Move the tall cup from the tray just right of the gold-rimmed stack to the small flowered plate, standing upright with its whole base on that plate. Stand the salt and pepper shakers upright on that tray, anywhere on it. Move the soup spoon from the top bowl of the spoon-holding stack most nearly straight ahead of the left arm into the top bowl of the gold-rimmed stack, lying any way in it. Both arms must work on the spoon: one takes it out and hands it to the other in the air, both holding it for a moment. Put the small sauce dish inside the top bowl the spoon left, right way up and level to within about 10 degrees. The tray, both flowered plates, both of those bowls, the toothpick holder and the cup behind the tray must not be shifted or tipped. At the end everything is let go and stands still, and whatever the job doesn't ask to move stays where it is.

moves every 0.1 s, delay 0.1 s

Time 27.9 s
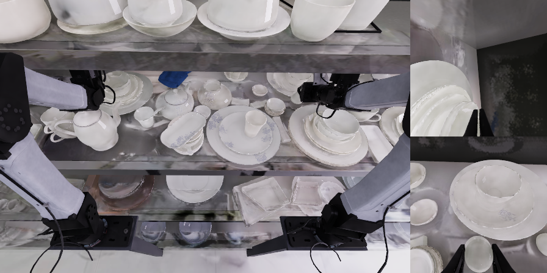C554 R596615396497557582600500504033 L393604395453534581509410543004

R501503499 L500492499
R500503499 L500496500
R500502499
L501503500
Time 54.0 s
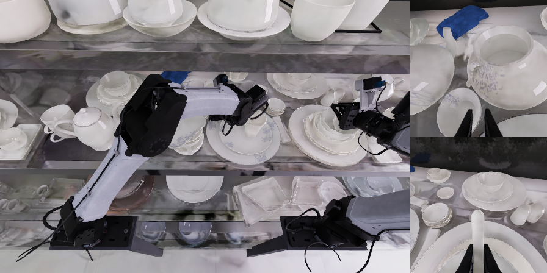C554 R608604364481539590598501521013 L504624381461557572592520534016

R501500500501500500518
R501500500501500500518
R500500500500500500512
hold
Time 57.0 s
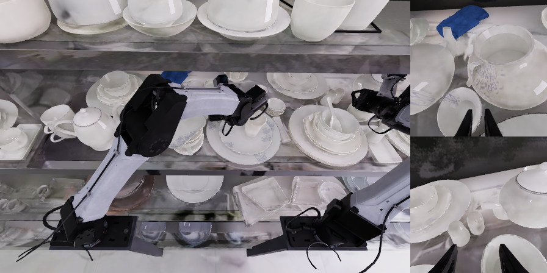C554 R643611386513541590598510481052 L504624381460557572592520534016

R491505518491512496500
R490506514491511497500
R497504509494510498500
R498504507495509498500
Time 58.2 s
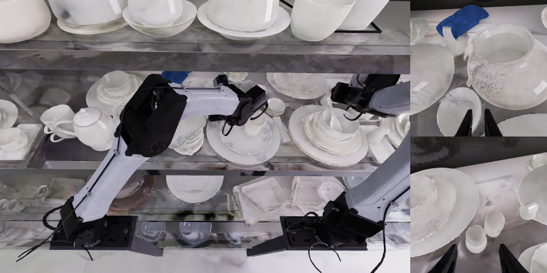C554 R632615395524553582596501471052 L504624381461557572592520534016

R499499508
R500499506
R502499505
R503498504499503499500
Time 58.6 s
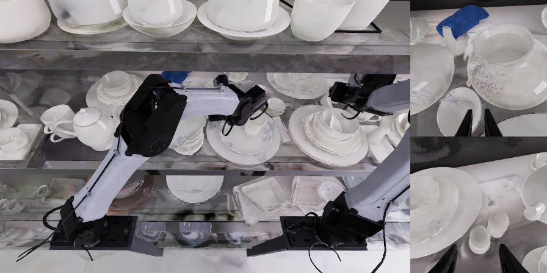C554 R631616396524553581596501471052 L504624381461557572592520534016

R504498504499503499500
R504498504
R503497505
R502498504
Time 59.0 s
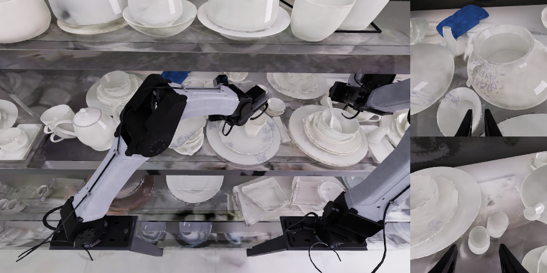C554 R631615396525553581595501470052 L504624381461557572592520534016

R501500502
hold
hold
hold
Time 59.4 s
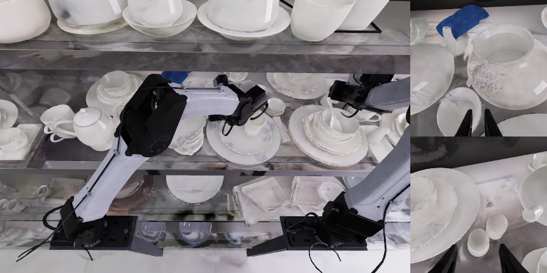C554 R631615397526554580595500469052 L504624381461557572592520534016

hold
hold
R501500501 L502505498496501499500
R502502502 L504510496492502497500
R502510506499500500500 L503514497488502495500
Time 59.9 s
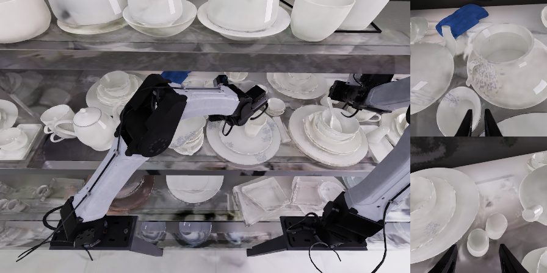C554 R632615397527554580595500468052 L504625381461558572592520534016

R503516509498500501500 L502515499486502495500
R503519510 L499512503487501495500
R503517510498500501500 L497509508489500495500
R502513509 L496509508492500497500
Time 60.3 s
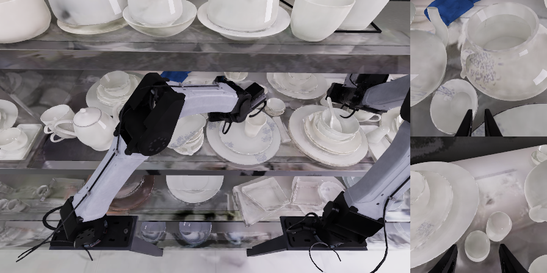C554 R633621399526557578595501468052 L505628380466568565594518531016

R502508510500499500500 L496508507494500499500
R500504506 L498508504496501500500
R500500503 L500507503497501501500
R499498501 L501507502
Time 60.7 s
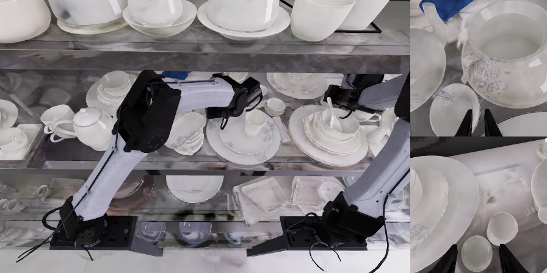C554 R633625402525558577595501468052 L504628382468572562594516530016

R499498501 L500506503
R499498501 L500506503
R499498501 L500506503
R499498501501500499494 L500507503499500501494
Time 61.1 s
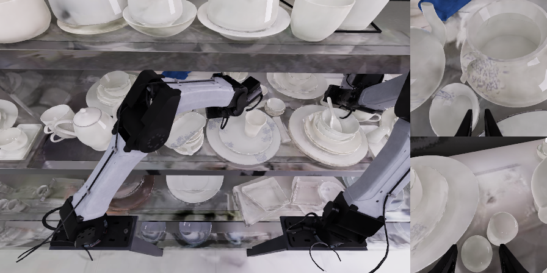C554 R633625402525558577595501468052 L504628382468572562594516530016

R499498501500500499494 L498508501498500502494
R499498501501500499489 L498509500498500502493
R500498501501500499489 L498505500499500501494
R501498500500500499489 L500501500500500500495
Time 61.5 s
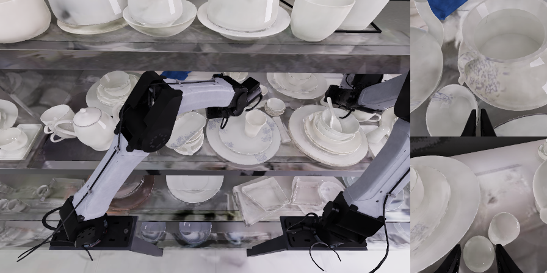C554 R633625402525558578595501469041 L504630382467572561594518529005

R501499500500500500489
R501500499500500500489
R500500499500500500494
R500500499500500500494 L501499500500500500504
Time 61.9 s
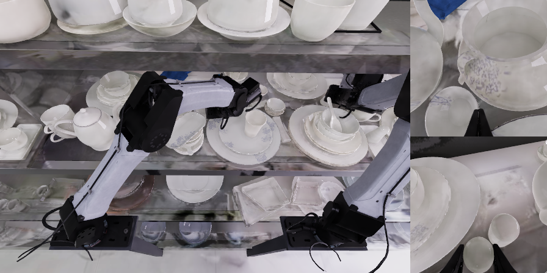C554 R633625402525557578595501469035 L504630382467572561594518529002

R500499498499500500494 L500498500502499500500
R499499496499500500504 L499496501503498500500
R498494492 L498495500504498501500
R496489488498500501500 L498494499506497501500
R495482485499500500500 L498492498507497501500
R496476485 L497492497507496502500
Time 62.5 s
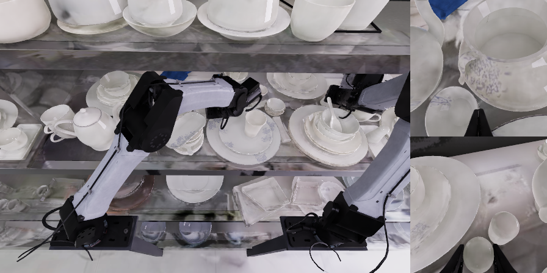C554 R632624401525558577595501469035 L504630382467572561594518530002

R498476489 L496492497506497503500
R499483493 L498490496507497503500
R500491494 L498490496508497503500
R500496494 L497489495508496503500
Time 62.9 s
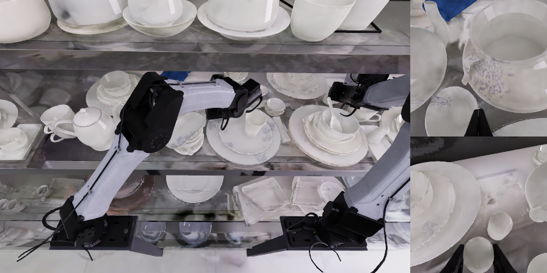C554 R632619399525558578595501469035 L503629382465569563593517534002

R500496494 L496489494508496503500
R500495495 L495488494509496504500
R501494495 L494487493509496504500
R501493497 L494487492509496504500
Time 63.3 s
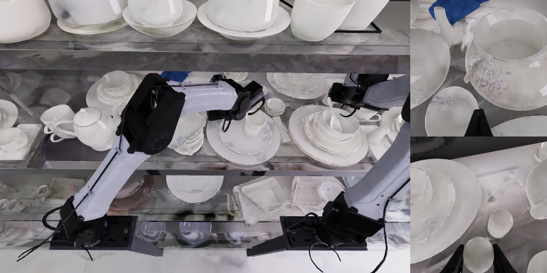C554 R631620398525559577595501469035 L504628381463566565592516536002

R501493499 L495486492509496504500
R500495500 L496485493509496504500
L496484493509496504500
L497486494508497503500
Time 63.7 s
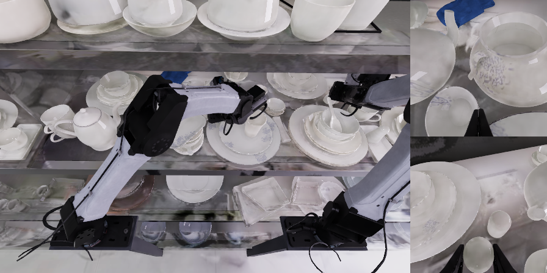C554 R631618398525558578595500469035 L504627379459562568590515540002

L498488494507498503500
L498489496505499503500
L497490497504499503500
L496491497504499503500
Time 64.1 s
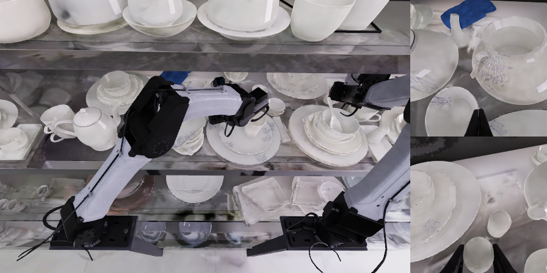C554 R631618398525558577595500469035 L504626378459560569590515541002

L497491498504499503500
L497491498504500503500
L497492498503500502500
L498494498
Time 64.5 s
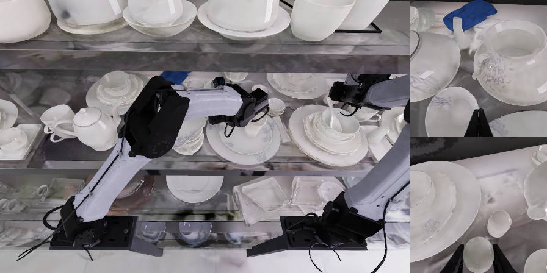C554 R631618398525558577595500469035 L503625378457558570589516542002

L499493499
L500492500
L501493500
L501494501
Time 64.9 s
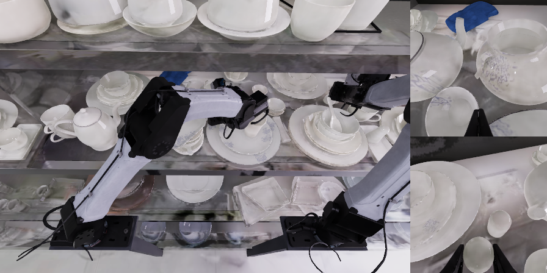C554 R631618398525558577595500469035 L503625377456556570589517542002

L502495501
L501498501
L501500500
hold
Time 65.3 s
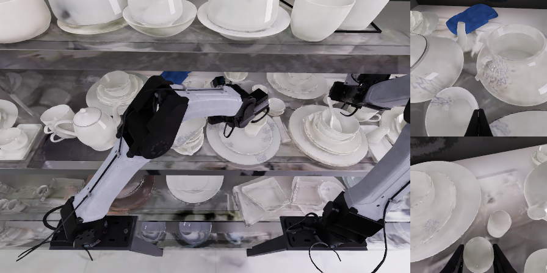C554 R631618398525558577595500469035 L503624378457556570589516542002

hold
R497495502504498502500 L500494502502501503500
R494489504508497504500 L498487503504501507500
R498475502515497505500 L505470506509505510500
R504459501523498507500 L512455508513508513500
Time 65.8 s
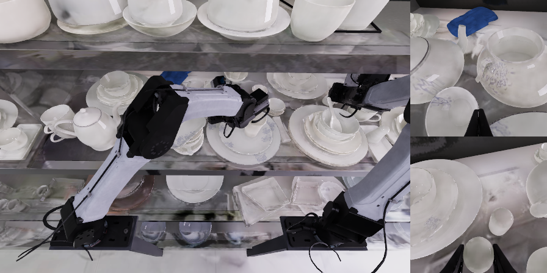C554 R630618397523558578595502470035 L503622378456554572589517542002

R512451496528500506500 L514443507517510512500
R516450493530501506500 L512437504519511510500
R512460488526501504500 L498446500517509509500
R507468484521500503500 L490455499516508508500
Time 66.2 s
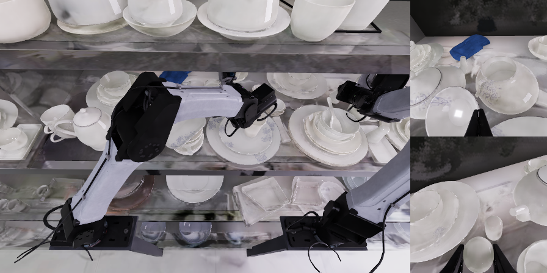C554 R634610392523543588594514469035 L505608378459538583591521535002

R503472484517499502500 L484466499514506507500
R502473486515498501500 L484472499512506505500
R501475487513498500500 L483477501511505503500
R501479485510498500500 L480479501510505501500
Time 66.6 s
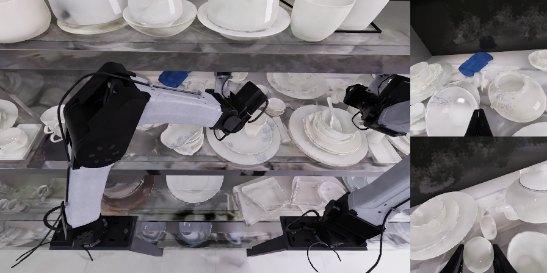C554 R636606385523532592593520469035 L499599374463526589592526530002

R500483483507499499500 L480481504509504500500
R502485481506499499500 L482482506509504499500
R502487480504499499500 L485483508509505498500
R503490480502498499500 L485486508508505498500
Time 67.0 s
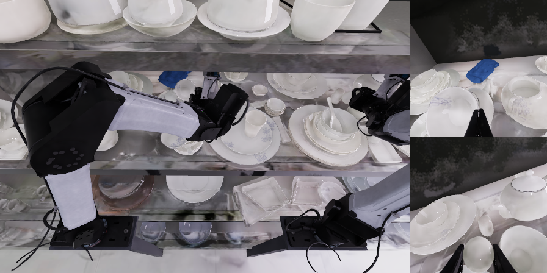C554 R636603379524528593593521469035 L490595372465518592591528530002

R502493479500498498500 L487488509507506498500
R501498477498498499500 L489489510506506497500
R499504473495497499500 L491490510505507497500
R499507471494496499500 L492491510505508497500
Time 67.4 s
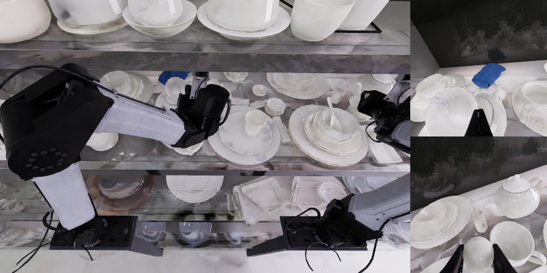C554 R638600371526527593593520468035 L483594373465513593591527530002

R500510466492496499500 L492492511505508497500
R501511463490496499500 L493493512505508498500
R503513460489496499500 L493494513505509498500
R505513459488497498500 L493494513505509498500
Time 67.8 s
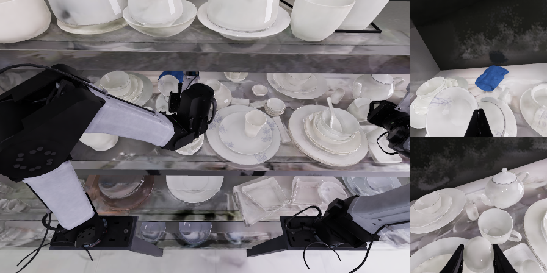C554 R640600359527533590593515466035 L477593374468511594592527529002

R501514471490496500500 L498494511504508497500
R503516473490497500500 L499492512505509497500
R506517471489497500500 L499493513505511497500
R515517467489500499500 L492496517505511497500
